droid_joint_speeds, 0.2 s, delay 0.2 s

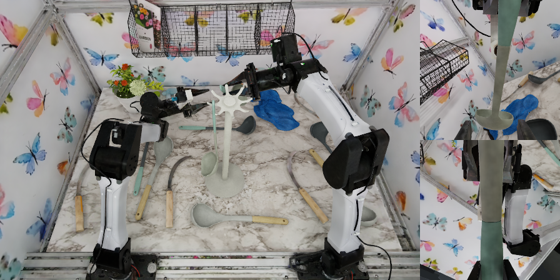R joints 17 121 122 -46 -66 100, 424 -10 319, -1 96 -28, -79 -18 -59, 19. L joints -12 132 81 77 65 9, 485 50 229, 19 -97 17, -81 -25 -53, 38. Camera -106 31 835, 56 1 -83, 0 -100 -2

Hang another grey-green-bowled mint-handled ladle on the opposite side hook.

[0.00, -0.01, -0.02, 0.02, 0.02, -0.01, 1.00, 0.00, 0.00, 0.00, 0.00, 0.00, 0.00, 0.59]
